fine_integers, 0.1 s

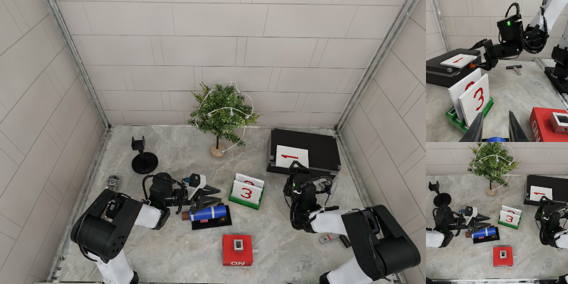R 403 -260 128, 94 -15 -31, 31 -2 95, 73. L 274 33 170, 11 -99 -5, -99 -11 0, 30. Camera -129 54 922, 65 -1 -76, 0 -100 1
40345,-26023,12839,15033,13154,9311,7331,27353,3295,17049,13230,-11867,12617,3018

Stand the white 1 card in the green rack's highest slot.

39619,-25831,14348,13888,11629,10546,7402,27329,3308,17037,13230,-11868,12614,3108
